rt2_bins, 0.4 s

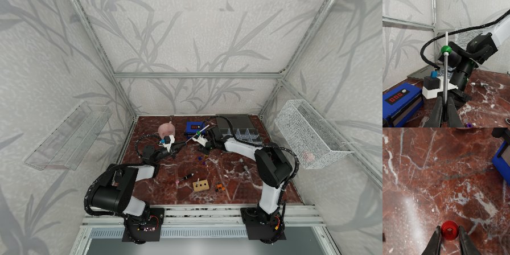R 365 13 67, 19 65 -74, 90 -42 -14, 20. L 317 99 216, 40 -91 11, -92 -40 0, 6. Camera -45 55 798, 63 1 -77, 0 -100 -1

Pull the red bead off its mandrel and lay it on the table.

0 126 129 104 124 126 129 255 128 128 128 128 128 128 255
